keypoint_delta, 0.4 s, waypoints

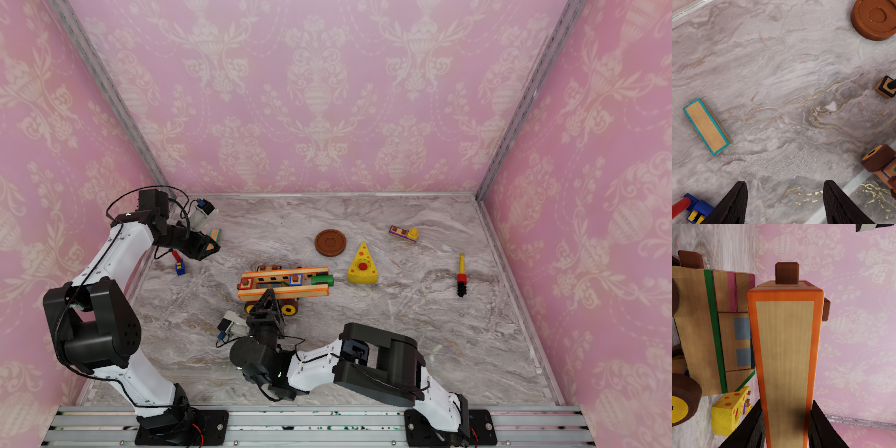R -167 719 369, 1 3 100, -11 -99 3, 31. L -363 721 534, 38 82 43, 80 -5 -60, 55. Camera 872, -1 77 64, 100 1 0

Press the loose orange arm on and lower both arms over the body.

R499476501496485501505505499 L500500500504500498496500503
